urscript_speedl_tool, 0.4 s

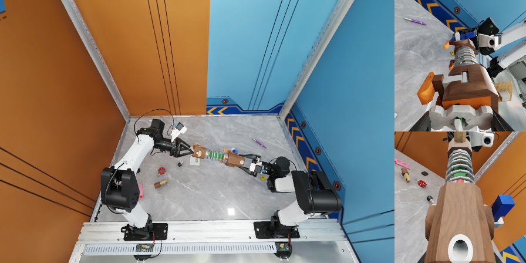R 202 730 395, -95 -1 31, 25 -62 74, 52. L -47 656 416, 95 32 -7, 15 -61 -78, 61. Camera 892, -1 78 63, 100 2 0

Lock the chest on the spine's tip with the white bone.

speedl(in_tool([0.000, -0.001, -0.001, -0.01, 0.00, 0.00]), a=5) # right
rq_move(223) # right
speedl(in_tool([0.001, -0.001, -0.002, -0.03, -0.01, -1.39]), a=5) # left
rq_move(199) # left
